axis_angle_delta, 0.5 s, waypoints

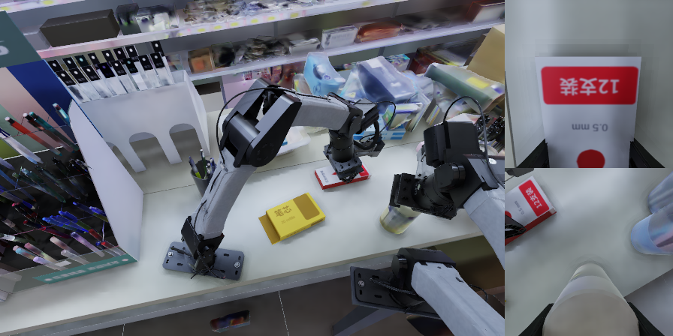R 169 -239 120, 42 -7 -91, -17 -98 0, 64. L 315 -118 21, 8 -21 -97, -92 -40 1, 65. Camera -180 19 630, 61 18 -77, 17 -98 -9

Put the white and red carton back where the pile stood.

right position: 0.0 0.0 0.0; gripper: 5.0
left position: 0.4 -0.2 0.2; rotation: -0.77 -0.53 0.36 0.6; gripper: 5.0
